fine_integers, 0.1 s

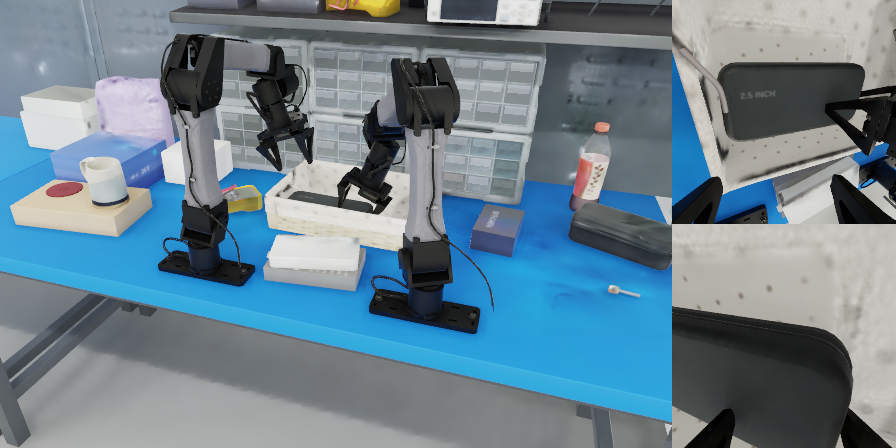R 275 -15 43, -1 36 -93, -5 -93 -36, 75. L 277 140 150, -2 -35 -94, -3 -94 35, 80. Camera -820 -332 635, 83 28 -48, 32 -95 0
27497,-1456,4345,-27725,663,296,7501,27670,13972,14978,27806,-490,-192,8019

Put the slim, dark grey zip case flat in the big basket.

27959,-1184,4856,-27545,586,-51,7468,27668,13972,14975,27799,-489,-216,8001
